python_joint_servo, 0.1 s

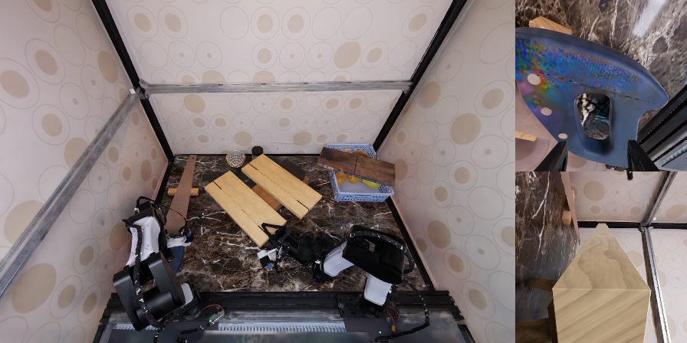R joints 59 104 24 81 8 -91, 236 47 140, 63 78 -1, 0 1 100, 19. L joints 28 76 50 -66 -12 96, 155 429 88, -12 15 -98, -91 -40 5, 47. Camera -121 74 891, 65 0 -76, -1 -100 -1
right.servo_j([1.026, 1.823, 0.413, 1.412, 0.138, -1.582])
right.gripper.move(0.019)
left.servo_j([0.495, 1.335, 0.873, -1.146, -0.203, 1.670])
left.gripper.move(0.047)

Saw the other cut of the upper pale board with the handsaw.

right.gripper.move(0.000)
left.servo_j([0.498, 1.352, 0.854, -1.178, -0.203, 1.673])
left.gripper.move(0.046)
